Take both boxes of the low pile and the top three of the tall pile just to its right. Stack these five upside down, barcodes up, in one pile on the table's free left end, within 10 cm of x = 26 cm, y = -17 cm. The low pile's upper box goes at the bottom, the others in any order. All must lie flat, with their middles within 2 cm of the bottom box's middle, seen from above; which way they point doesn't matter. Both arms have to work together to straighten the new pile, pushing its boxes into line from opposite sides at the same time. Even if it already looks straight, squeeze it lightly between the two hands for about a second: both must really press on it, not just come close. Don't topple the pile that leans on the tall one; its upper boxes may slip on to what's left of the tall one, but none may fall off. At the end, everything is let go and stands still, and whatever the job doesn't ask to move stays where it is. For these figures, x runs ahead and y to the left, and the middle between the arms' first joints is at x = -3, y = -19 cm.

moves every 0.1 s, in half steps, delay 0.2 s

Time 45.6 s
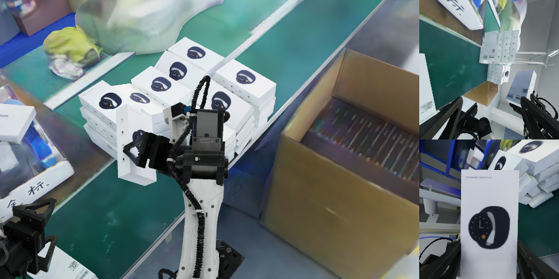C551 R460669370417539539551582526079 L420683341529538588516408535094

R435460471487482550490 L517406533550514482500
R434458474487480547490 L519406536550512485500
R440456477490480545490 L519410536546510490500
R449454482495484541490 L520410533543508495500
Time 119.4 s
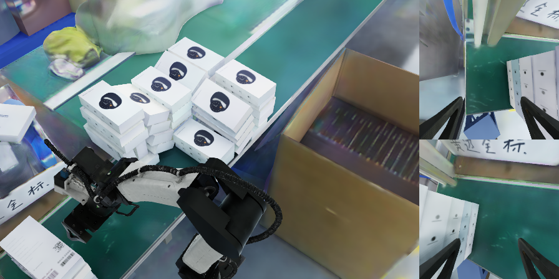C551 R425713351444583498537527589093 L395707301477588542561480577094

R493502504 L505510537514506504500
R494502505 L507508536513506503500
R495502504 L507508533511506501500
R495502504 L506504529511504501500
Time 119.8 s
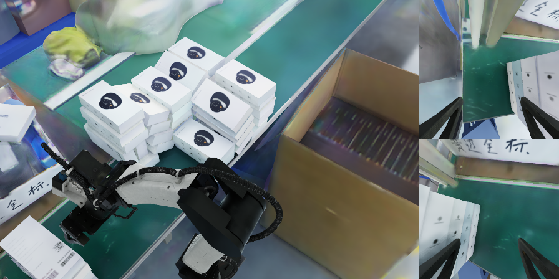C551 R424713350444583499538527588093 L395710302476586544562478576094

R494502502 L507504530511504501500
R494504502 L510504531508504501500
R494502502 L509504529508504501500
R497504505 L508500525508504501500
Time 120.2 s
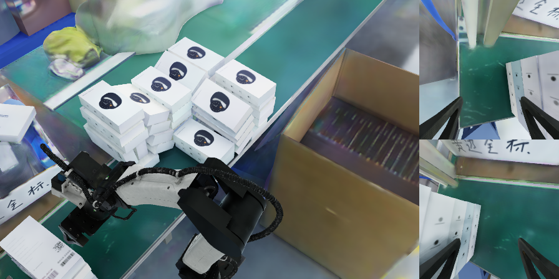C551 R424713350444583499538527588093 L395713304476586546562478575094

R498502507 L505494522510502502500
R498502507 L504494520508502501500
R498502507 L504494520508502501500
R498502507 L503494519508502501500
